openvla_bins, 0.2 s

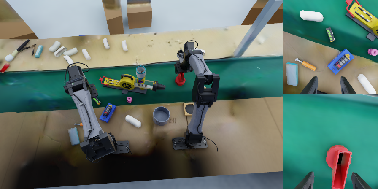R 262 -157 1088, -7 21 98, 98 -18 10, 60. L -281 4 861, -13 15 98, 92 -35 17, 36. Camera 982, -2 -48 -88

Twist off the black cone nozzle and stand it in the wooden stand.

114 137 120 139 97 96 166 128 128 128 128 128 128 101
